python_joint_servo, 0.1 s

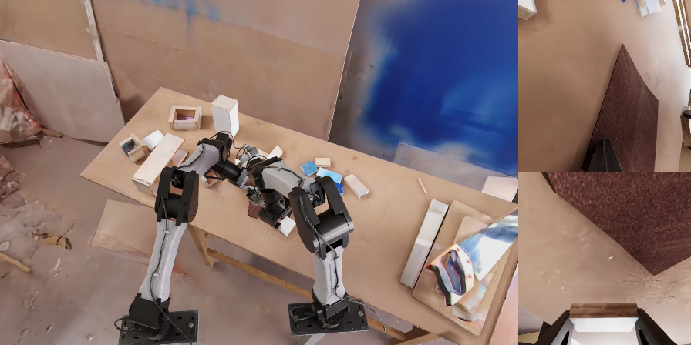R joints 24 110 75 -66 10 -23, 281 -131 46, -12 -22 -97, 75 -66 6, 55. L joints -18 154 127 -62 54 29, 436 -56 13, -25 -77 -58, -63 -33 71, 0. Camera -151 -45 959, 56 -2 -83, -6 -100 -1
right.servo_j([0.416, 1.917, 1.303, -1.145, 0.168, -0.401])
right.gripper.move(0.055)
left.servo_j([-0.317, 2.679, 2.215, -1.080, 0.950, 0.503])
left.gripper.move(0.000)

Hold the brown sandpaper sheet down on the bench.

right.servo_j([0.426, 1.960, 1.327, -1.210, 0.145, -0.421])
right.gripper.move(0.014)
left.servo_j([-0.322, 2.709, 2.222, -1.066, 0.846, 0.495])
